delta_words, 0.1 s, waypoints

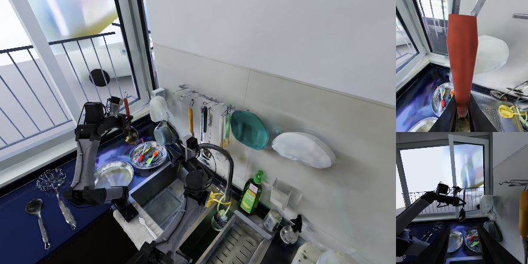R -100 481 507, -69 -30 66, 68 7 73, 50. L -350 514 748, 45 31 84, 89 -9 -45, 18. Camera 984, 0 63 77, 100 1 0

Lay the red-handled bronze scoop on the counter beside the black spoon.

R right 0 tipaway 0 close 1 L left 120 down 10 away 20 tipnear 6 ccw 36 tipright 4 close 18
